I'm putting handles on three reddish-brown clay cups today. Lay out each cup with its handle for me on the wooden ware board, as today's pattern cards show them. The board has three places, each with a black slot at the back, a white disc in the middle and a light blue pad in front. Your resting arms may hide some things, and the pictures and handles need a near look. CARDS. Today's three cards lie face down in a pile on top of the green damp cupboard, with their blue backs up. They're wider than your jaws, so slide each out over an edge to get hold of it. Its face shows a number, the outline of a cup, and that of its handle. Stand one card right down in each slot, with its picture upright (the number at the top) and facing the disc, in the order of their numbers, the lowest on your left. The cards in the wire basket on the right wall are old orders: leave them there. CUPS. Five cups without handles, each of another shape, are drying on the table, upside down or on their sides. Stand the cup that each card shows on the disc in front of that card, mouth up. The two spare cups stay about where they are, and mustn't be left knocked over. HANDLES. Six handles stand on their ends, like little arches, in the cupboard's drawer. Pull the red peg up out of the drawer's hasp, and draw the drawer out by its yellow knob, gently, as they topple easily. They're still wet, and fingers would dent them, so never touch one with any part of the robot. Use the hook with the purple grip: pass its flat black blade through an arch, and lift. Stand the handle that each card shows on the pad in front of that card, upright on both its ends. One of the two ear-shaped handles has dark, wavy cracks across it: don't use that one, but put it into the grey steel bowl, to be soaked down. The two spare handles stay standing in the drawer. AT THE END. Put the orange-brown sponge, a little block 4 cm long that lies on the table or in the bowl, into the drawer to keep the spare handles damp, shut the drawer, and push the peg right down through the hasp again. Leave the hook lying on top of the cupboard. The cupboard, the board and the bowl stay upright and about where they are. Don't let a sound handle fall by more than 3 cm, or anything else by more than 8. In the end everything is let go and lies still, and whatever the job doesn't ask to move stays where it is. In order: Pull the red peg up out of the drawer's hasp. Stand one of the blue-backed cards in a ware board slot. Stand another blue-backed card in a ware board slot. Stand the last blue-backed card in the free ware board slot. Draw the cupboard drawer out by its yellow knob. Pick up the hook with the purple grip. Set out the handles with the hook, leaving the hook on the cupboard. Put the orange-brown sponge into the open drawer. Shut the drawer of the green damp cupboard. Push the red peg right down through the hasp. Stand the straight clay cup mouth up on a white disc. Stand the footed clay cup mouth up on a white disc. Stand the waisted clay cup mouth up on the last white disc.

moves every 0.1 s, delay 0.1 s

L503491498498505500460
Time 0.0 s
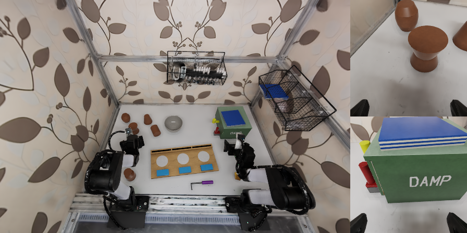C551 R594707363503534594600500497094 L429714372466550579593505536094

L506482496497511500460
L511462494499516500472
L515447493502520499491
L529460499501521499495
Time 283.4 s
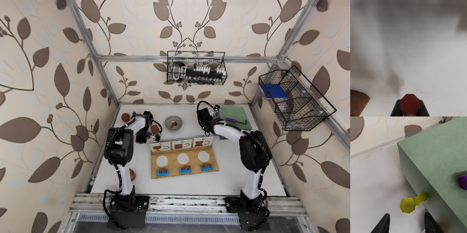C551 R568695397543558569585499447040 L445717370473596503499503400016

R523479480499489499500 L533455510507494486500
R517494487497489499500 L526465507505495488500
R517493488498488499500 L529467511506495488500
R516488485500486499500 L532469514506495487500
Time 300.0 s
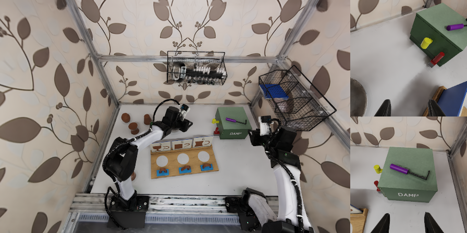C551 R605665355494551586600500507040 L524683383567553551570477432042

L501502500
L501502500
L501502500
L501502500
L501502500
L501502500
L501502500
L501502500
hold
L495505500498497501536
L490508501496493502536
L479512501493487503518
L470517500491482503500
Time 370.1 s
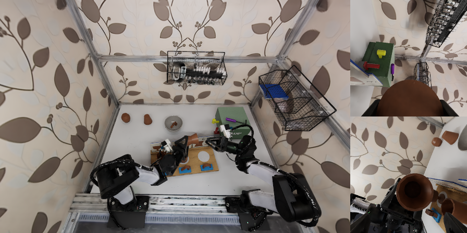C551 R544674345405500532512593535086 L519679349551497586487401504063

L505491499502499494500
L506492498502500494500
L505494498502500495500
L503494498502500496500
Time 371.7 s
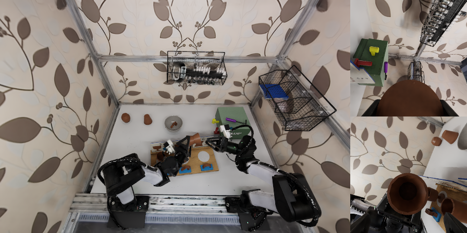C551 R544674345405500532512593534086 L522677348550491586480402501063

R488494513499502499500
R481489515501502500500
R480485516505503500500
R482485514507503501500
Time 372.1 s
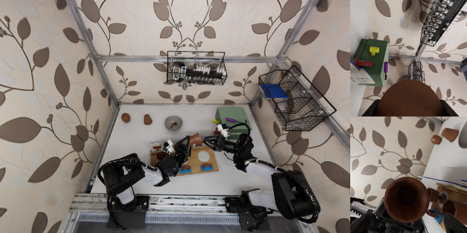C551 R541674346405502531512594532086 L522677348550491586481402501063

R486489511505503501500
R488491509505502501500
R490491507505501501500
R490490506505501501500
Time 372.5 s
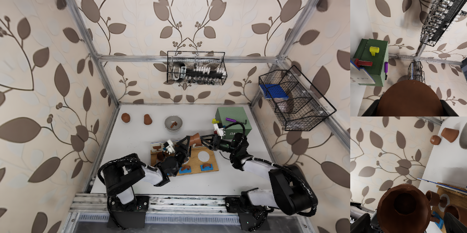C551 R536676348405503532513594531086 L522677348550491586481402501063

R491490506505501501500
R490490505505500501500
R491490505505500501500
R493488505505501501500
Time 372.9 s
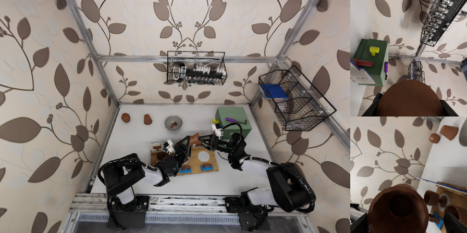C551 R534677348405504531514595529086 L522677348550491586481402501063

R496486505506501501500
R497486506506501501500
R497486505506501502500
R497486505506501501500
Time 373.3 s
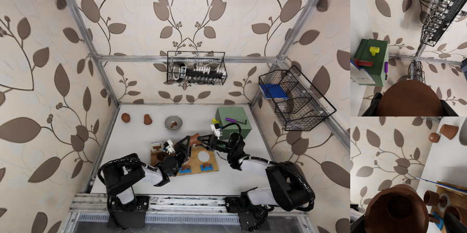C551 R533677348405504532514595530086 L522677348550491586481402501063

R498489504505500501500
R499492502504500501500
R500496501
hold
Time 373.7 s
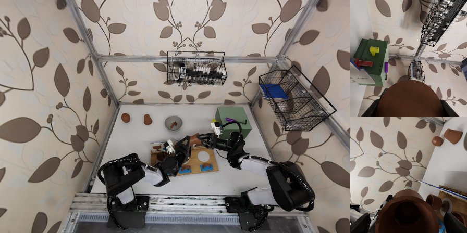C551 R532674349405502532513593533086 L522677348550491586481402501063

hold
hold
R500501500499500500494
R500502500499500500494
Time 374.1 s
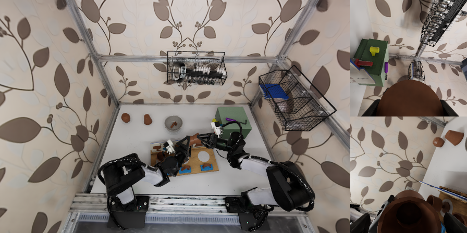C551 R532674349405501532513593535085 L522677348550491586481402501063

R500501500499500500488
R500502500499500500488
R500501499499500500488
R500501499499500500488
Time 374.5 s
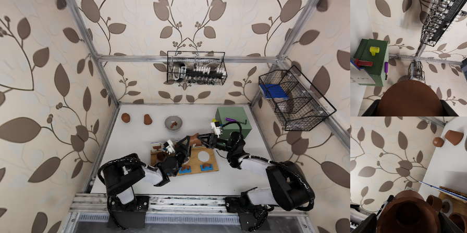C551 R532674349405501532513593534069 L522677348550491586481402501063

R500501499499500500488
R500501499499500500488
R500501499499500500494
R500501499500500500494
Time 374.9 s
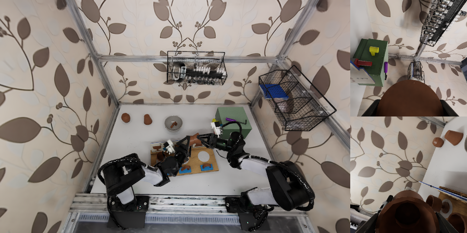C551 R532674349405501532513593534063 L522677348550491586481402501063

R500501499500500500494
R500500499500500500504
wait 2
L500501500499501500519
L500501500499501500519
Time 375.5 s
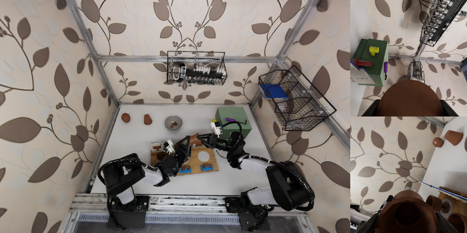C551 R532674349405501532513593534063 L522677348550491586481402501066

L500500500500501500512
hold
L499498500
L499498500
